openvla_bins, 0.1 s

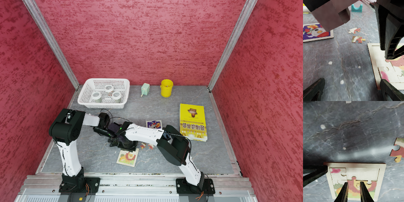R -134 286 833, -5 61 79, 98 19 -9, 18. L -176 242 898, 89 41 19, -22 75 -62, 93. Camera 866, 1 -63 -78

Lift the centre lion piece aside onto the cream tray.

128 128 128 128 128 128 48 128 128 128 128 128 128 254
